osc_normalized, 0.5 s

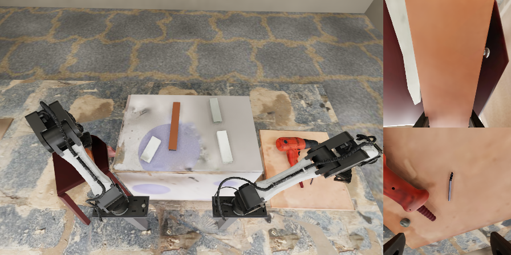R 160 -658 103, 3 7 -100, -53 -85 -8, 93. L 271 460 98, -1 -1 -100, 42 -91 0, 37. Camera -186 -30 1007, 55 -1 -84, 0 -100 2

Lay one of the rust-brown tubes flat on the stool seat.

[0.000, 0.000, 0.000, 0.000, 0.000, 0.000, -0.99, 0.002, -0.004, -0.123, 0.000, 0.000, 0.000, 1.00]
